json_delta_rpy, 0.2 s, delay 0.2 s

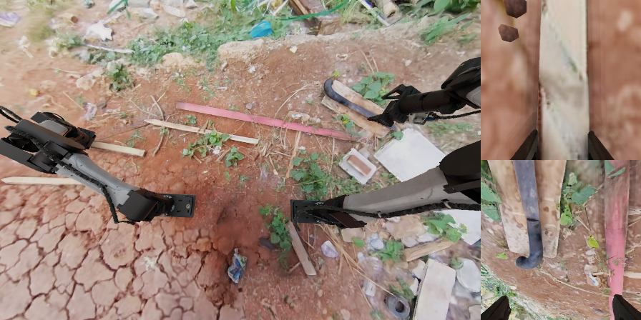R 400 -508 221, 45 9 -89, -83 40 -38, 85. L 281 834 -4, 2 48 -88, 99 -15 -6, 39. Camera 65 11 683, 23 1 -97, 4 -100 0

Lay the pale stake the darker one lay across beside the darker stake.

{"right": {"grip": 0.92}, "left": {"position": {"x": -4.1, "y": -14.7, "z": 31.1}, "rotation": {"roll": -0.5, "pitch": 0.3, "yaw": -0.1}, "grip": 0.00}}
